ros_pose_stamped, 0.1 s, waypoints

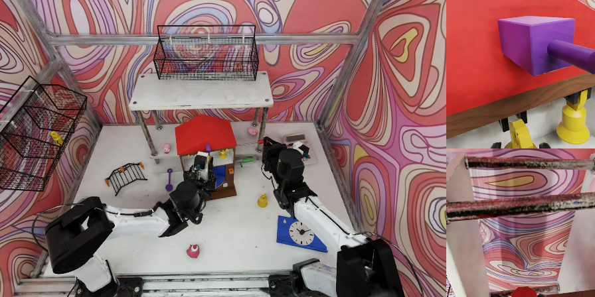R 399 -212 263, 97 18 -13, -13 -3 -99, 14. L 342 -8 237, 97 -24 2, -24 -97 -7, 22. Camera -123 -58 873, 63 -1 -78, -2 -100 -1
right_pose: {position: {x: 0.3987, y: -0.2115, z: 0.2626}, orientation: {x: -0.581, y: 0.477, z: -0.423, w: 0.506}}
right_gripper: {position: 0.0142}
left_pose: {position: {x: 0.3418, y: -0.0084, z: 0.2366}, orientation: {x: 0.691, y: -0.110, z: 0.712, w: 0.061}}
left_gripper: {position: 0.0224}

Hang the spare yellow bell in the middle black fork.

right_pose: {position: {x: 0.3980, y: -0.2109, z: 0.2626}, orientation: {x: -0.582, y: 0.478, z: -0.419, w: 0.507}}
right_gripper: {position: 0.0111}
left_pose: {position: {x: 0.3437, y: -0.0094, z: 0.2365}, orientation: {x: 0.691, y: -0.110, z: 0.711, w: 0.062}}
left_gripper: {position: 0.0117}
